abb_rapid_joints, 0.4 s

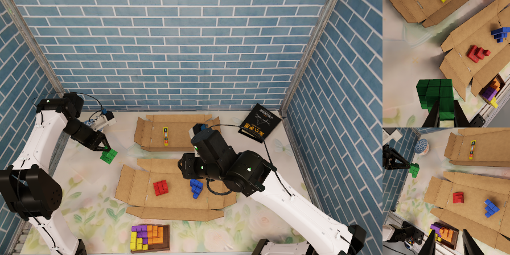R joints 50 72 85 -57 3 39, 224 -51 312, 49 53 -69, 29 -85 -44, 32. L joints 3 108 109 -89 27 37, 358 246 205, 6 -44 -89, -58 -74 33, 17. Camera -119 -62 895, 64 -1 -77, -1 -100 0
T_ROB_R: MoveAbsJ [50.4,72.0,85.4,-57.3,2.9,39.4], vmax, fine, tool0;
T_ROB_R: g_MoveTo 32.3;
T_ROB_L: MoveAbsJ [2.6,107.7,109.1,-88.6,26.6,36.9], vmax, fine, tool0;
T_ROB_L: g_MoveTo 17.3;

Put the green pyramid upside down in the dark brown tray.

T_ROB_R: MoveAbsJ [50.6,72.6,86.9,-51.5,7.1,43.9], vmax, fine, tool0;
T_ROB_R: g_MoveTo 30.9;
T_ROB_L: MoveAbsJ [-12.7,95.7,102.9,-74.6,39.6,10.6], vmax, fine, tool0;
T_ROB_L: g_MoveTo 12.0;
